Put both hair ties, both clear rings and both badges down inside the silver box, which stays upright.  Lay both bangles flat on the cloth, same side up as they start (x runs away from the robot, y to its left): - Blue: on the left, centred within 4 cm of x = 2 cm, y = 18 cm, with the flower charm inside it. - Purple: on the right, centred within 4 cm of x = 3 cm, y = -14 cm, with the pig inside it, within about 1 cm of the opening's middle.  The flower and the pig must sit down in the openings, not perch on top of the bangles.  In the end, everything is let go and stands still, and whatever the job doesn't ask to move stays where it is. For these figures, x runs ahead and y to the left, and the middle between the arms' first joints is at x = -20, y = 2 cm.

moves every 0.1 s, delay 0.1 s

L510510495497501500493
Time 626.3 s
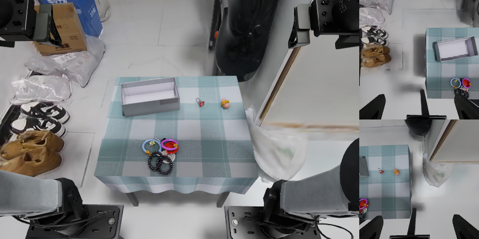C553 R569565348501590545600500497092 L429565349501588547600499501092

L521519489495502501493
L522519488495502501500
L522517486496500501489
L523519486496499501489
L527523484495499501495
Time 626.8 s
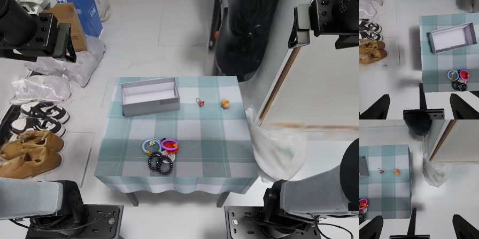C553 R569565348501590545600500497092 L437572345503592539600499494079

L519516489497498501500
L518516489497497501490
L521519487497498501490
L527524484495499501495
L518517489497498500500
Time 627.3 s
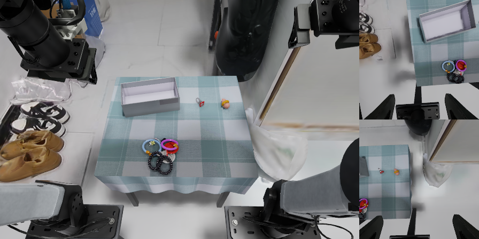C553 R569565348501590545600500497092 L448582339502595530599501490067

L518517490497497500490
L522519488497498501490
L527524485495499501495
L519517490497497500500
L519519490496496500489
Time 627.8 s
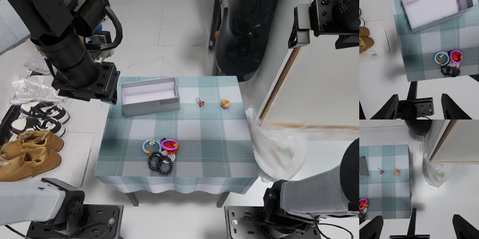C553 R569565348501590545600500497092 L459591334502598522599501486058

L523523489495498501489
L528528485493499501495
L520522490495498501500
L520521489495497501490
L524523488494498501490
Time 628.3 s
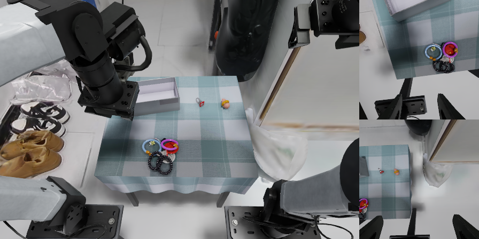C553 R569565348501590545600500497092 L468599329501599515599501484045

L528529485492499501495
L521523488494498501500
L521522486493498500489
L525524485493499500489
L528528483491500500495
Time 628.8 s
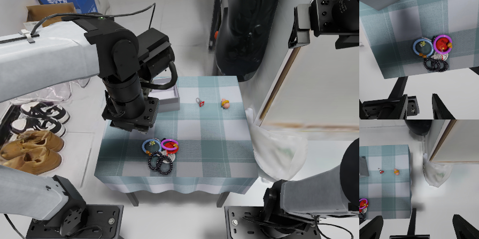C553 R569565348501590545600500497092 L477608325499600508598503481031

L522523484492500500500
L514522489494498500500
L510522493497498499500
L507523494497498500500
L505520493497499500500
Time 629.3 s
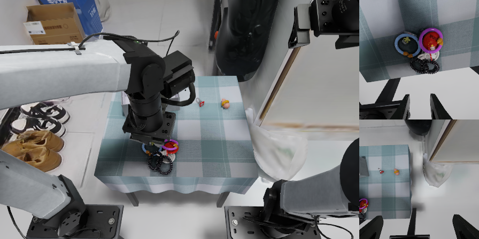C553 R569565348501590545600500497092 L485618321499600502598501480029

L504516494
L503514494
L503513495
L503512495
L504512495
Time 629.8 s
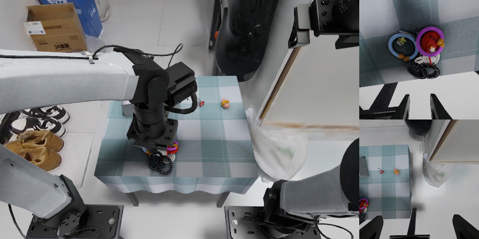C553 R569565348501590545600500497092 L486623321499600501598501480029

L504512495
L502509495
L501506495
L502504496
L502504496
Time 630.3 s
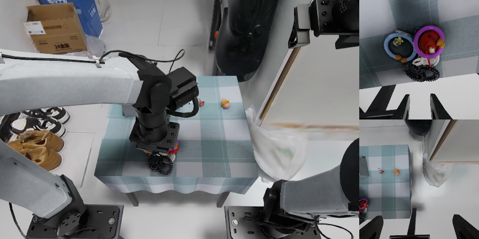C553 R569565348501590545600500497092 L486625320499600501598501480029

L502504496
L501504496
L501504496
L501503497
L501502498
L501502498
L501502498
L501502498
L501502498
L501502498
L501501499
L500501499
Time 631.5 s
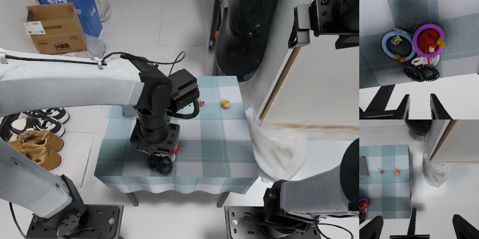C553 R569565348501590545600500497092 L487626320499600500598501481029

hold
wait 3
L501508500499500500493
L502516500499500500493
L501520498
L500517497
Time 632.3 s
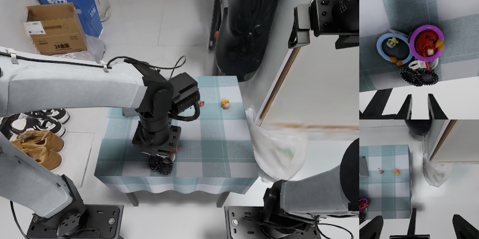C553 R569565348501590544600500497092 L488630320500600500598500481023

L500513498
L500510499
L500509499
L500509499
L500509499
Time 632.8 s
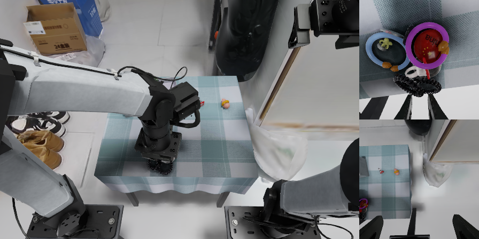C553 R569565348501590544600500497092 L488635319499600499598501481023

L500509499
L500506499
L500503499
hold
hold
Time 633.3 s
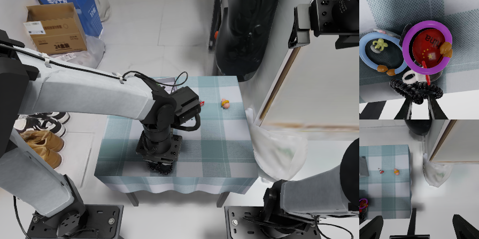C553 R569565348501590544600500497092 L488637319499600499598501481023

hold
L500501500500500501495
L500500500500500500495
L500500501500500500492
L500499501500500500492
L500499501501500500493
L500499501501500500495
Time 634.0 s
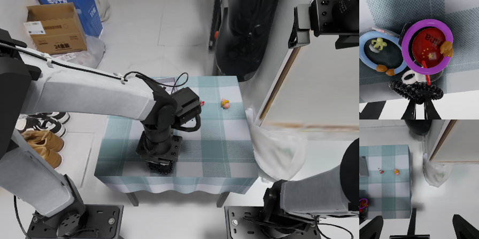C553 R569565348501590544600500497092 L488638319498600499598501481011

L500499501500500500495
L500499501500500500495
L500499501500500500495
L500499501500500500506
hold
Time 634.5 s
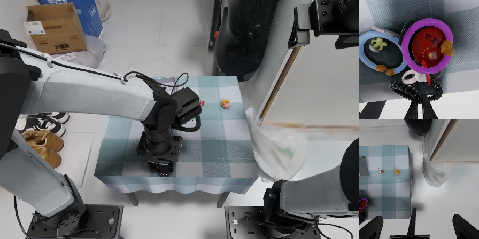C553 R569565348501590544600500497092 L488638319498600499598501481008

hold
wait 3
L504487504502500498500
L508475506503500496500
L509455511504500495500
L509439516505500494500
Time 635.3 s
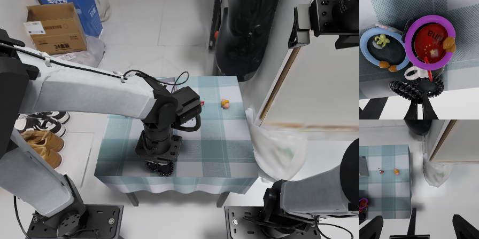C553 R569565348501590544600500497092 L487635318497600497598503481008

L504448528505500494500
L497464538504501494500
L489477540502502497500
L487484540501504499500
L487488541501505499500
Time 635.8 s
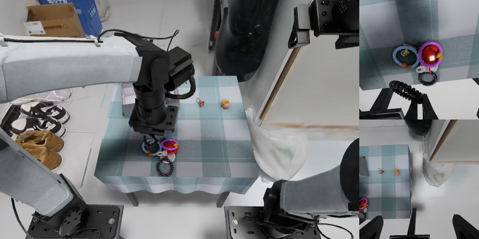C553 R569565348501590544600500497092 L486620330500600500599500485008

L487490542501505499500
L486489542501505499500
L486489542501506500500
L486489542501506500500
L485490543501505500500
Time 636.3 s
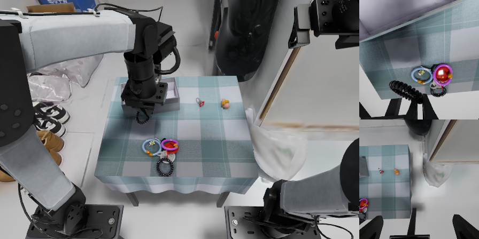C553 R569565348501590544600500497092 L479617346500600499599500484008

L484490543501505500500
L484490543502504500500
L484494543502504500500
L483497543502504500500
L483500540501504500500
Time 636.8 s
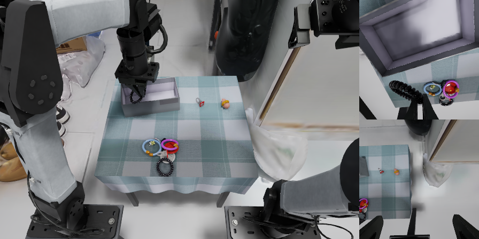C553 R569565348501590544600500497092 L473616363500600498599500484008

L488513530501504500500
L493525521501504500500
L496532514501504500500
L495526506499503501500
L493525501498502501500
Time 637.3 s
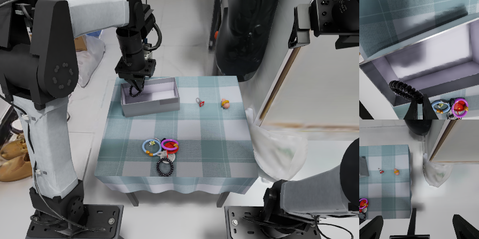C553 R569565348501590544600500497092 L470623374500600499598500481008

L494523502
L494523501
L495521500
L495517500
L495515500
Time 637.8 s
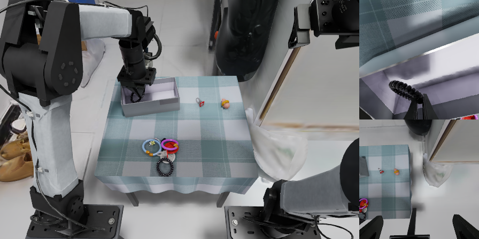C553 R569565348501590544600500497092 L469631375500600499598500481008

L495513500
L495513500
L495513500
L495513500
L495510499
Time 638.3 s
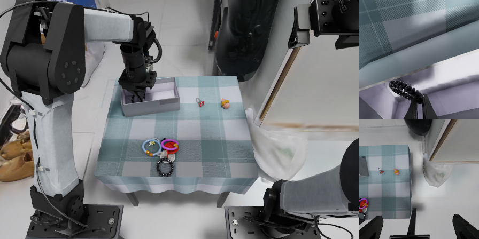C553 R569565348501590544600500497092 L469635375500600499598500481008

L495507499
L495505499
L495505500
L496505500
L496505499
L496505499
L496505499
L496504500
L496504500
L496504500
L497503499
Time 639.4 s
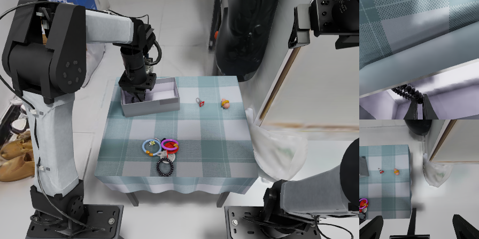C553 R569565348501590544600500497092 L469636375500600499598500480008

L497503499
L497503500
L497503500
L497503500
L497503500
L497503500
L497503500
L497503499
L498502499
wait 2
L500500500500500501516
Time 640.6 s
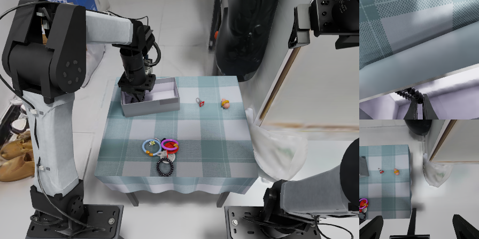C553 R569565348501590544600500497092 L468637375500600498598500480008

L500500500500500500516
L500500500500500500509
hold
hold
hold
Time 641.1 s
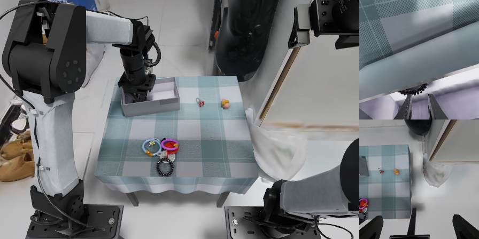C553 R569565348501590544600500497092 L468637375500600498598500480023

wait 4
L502487505502500499500
L503473510504500499500
L504452508505500499500
L506434507506500498500
L511443493507500498510
L517455483509500497510
L519468469507499498505
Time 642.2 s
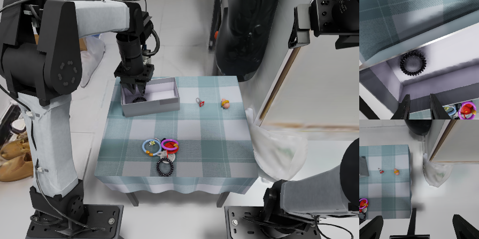C553 R569565348501590544600500497092 L468625373499600497598500480030

L515481472503499499500
L513488472503498499509
L513491469503497499509
L517490461503497499500
L515488474504497499500
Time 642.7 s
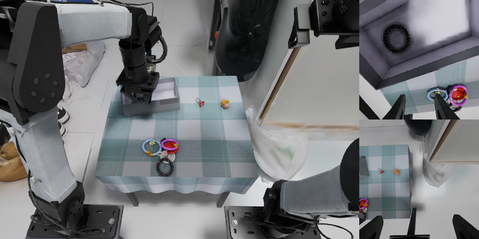C553 R569565348501590544600500497092 L473623359499600497598500478040

L513489474504497499509
L513492470503496499509
L516492461503497499500
L513490474504497498500
L513491474504496498509
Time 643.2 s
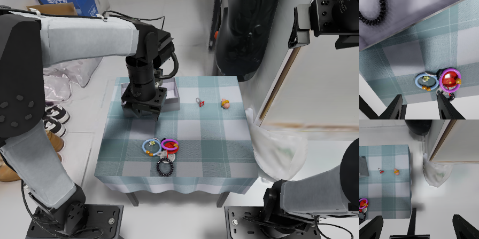C553 R569565348501590544600500497092 L479623345498600496597501477048

L514493470503496499509
L516494461502497499500
L512492473503496498500
L511493473503495498509
L514495469503495498509
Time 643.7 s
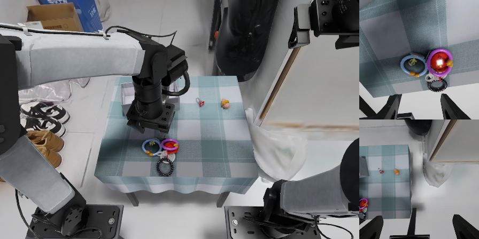C553 R569565348501590544600500497092 L483623332497600496597502477058

L515496464503496498505
L512495473503495498500
L508501483503495498500
L506507490503495498500
L504509491502496498500
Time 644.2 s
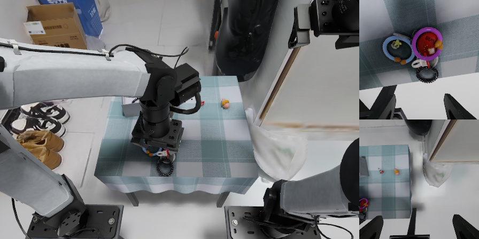C553 R569565348501590544600500497092 L487626321497600497597502478065

L503507493502497499500
L503505494501498499500
L503504494
L503504495
L503505494
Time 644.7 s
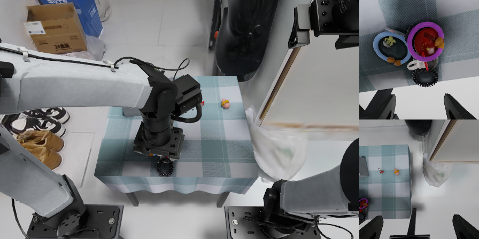C553 R569565348501590544600500497092 L488630319498600498598501479065

L503506494
L503505494
L502503496
L502500497
L502499497
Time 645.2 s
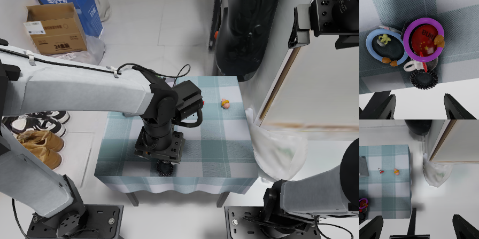C553 R569565348501590544600500497092 L488632318498600498598501479065

L502499498
L502499498
L502499498
L502499498
L502499498
L502499498
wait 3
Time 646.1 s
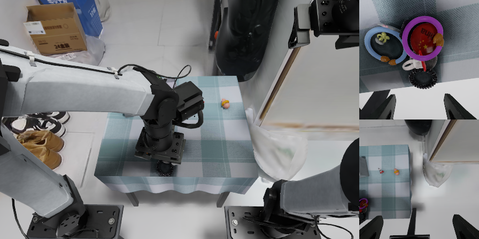C553 R569565348501590544600500497092 L489632318498600498598501480065

hold
L501508499
L502515499
L500519498
L499518497
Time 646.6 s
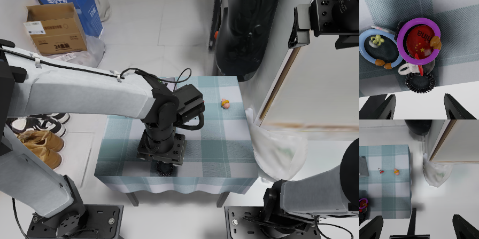C553 R569565348501590544600500497092 L490635318500600499598500480065

L499514498
L499511498
L499510498
L499510498
L499510498
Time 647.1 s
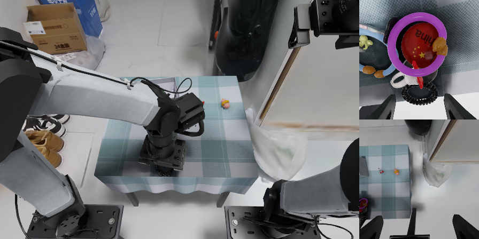C553 R569565348501590544600500497092 L490640317499600499598500480065

L499510499
L499507499
L499504499
L499501499
hold
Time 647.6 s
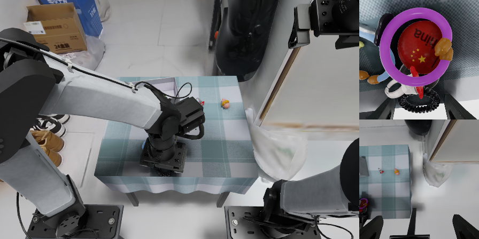C553 R569565348501590544600500497092 L490643317499600499598501480065

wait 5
L499501500500500500495
L499501500500500500495
L499501500500500500492
L499501500500500500492
L499500500500500500492
L498500500500500501492
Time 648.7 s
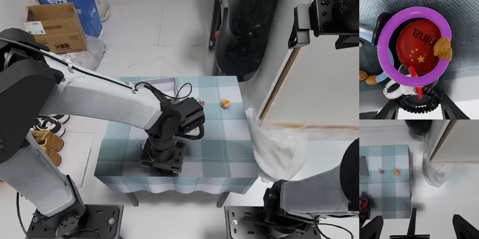C553 R569565348501590544600500497092 L490643317499600498598500480054

L498500500500500501492
L498500500500500501492
L498500500500500501492
L498500500500500501492
L498500500500500501506
